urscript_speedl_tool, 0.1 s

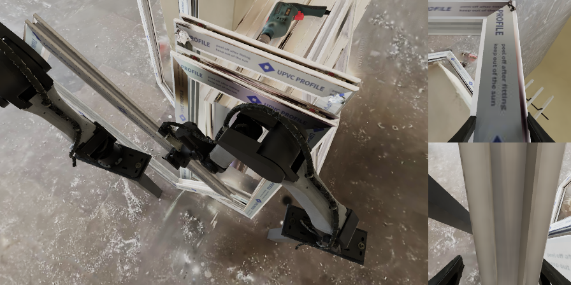R -143 770 286, -69 66 31, 48 9 87, 79. L -552 584 514, -20 62 76, -62 -68 39, 50. Camera 1285, 0 93 37, 100 0 0

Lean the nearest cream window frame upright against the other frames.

speedl(in_tool([0.097, 0.000, -0.004, 0.00, 0.15, -0.01]), a=5) # right
rq_move(37) # right
speedl(in_tool([-0.020, -0.011, -0.028, -0.06, 0.00, 0.04]), a=5) # left
rq_move(233) # left
